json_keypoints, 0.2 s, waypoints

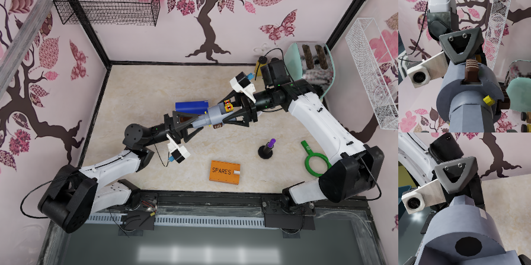R 230 -40 319, -22 95 -23, 95 15 -27, 73. L 204 49 298, 20 -95 25, -1 -25 -97, 59. Camera -130 20 875, 46 3 -89, 3 -100 -2
{"right": {"points": [255.7, -153.4, 346.9, 185.6, -46.6, 331.9, 274.0, -32.7, 306.3]}, "left": {"points": [179.3, 163.0, 268.7, 203.3, 39.2, 260.0, 203.8, 59.2, 336.5]}}

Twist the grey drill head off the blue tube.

{"right": {"points": [254.7, -153.4, 348.1, 204.2, -43.6, 326.6, 253.4, -36.0, 312.5]}, "left": {"points": [183.0, 159.4, 266.1, 208.0, 36.0, 256.9, 207.4, 55.1, 333.0]}}
